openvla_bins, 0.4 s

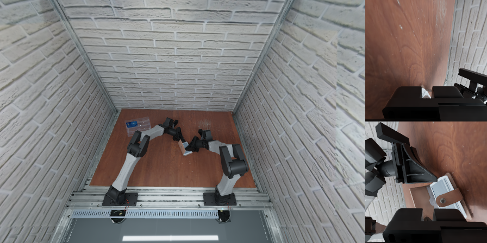R 22 206 941, -81 14 58, 51 66 55, 0. L 12 161 1028, 86 38 33, 49 -51 -70, 0. Camera 935, 2 -62 -78

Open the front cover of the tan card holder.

109 148 126 118 174 160 0 128 128 128 128 127 128 0
